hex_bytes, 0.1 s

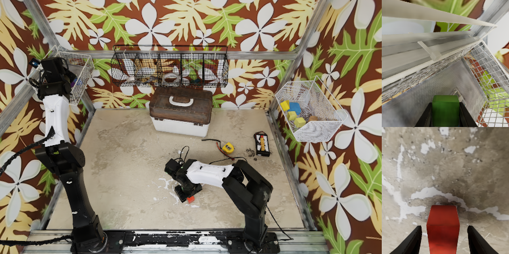R -11 874 295, 0 100 -1, 83 0 55, 58. L -584 532 713, -51 36 78, 63 -46 62, 28. Camera 898, 0 78 62, 100 0 0

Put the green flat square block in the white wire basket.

800800800800800800641800800800800800800FFF
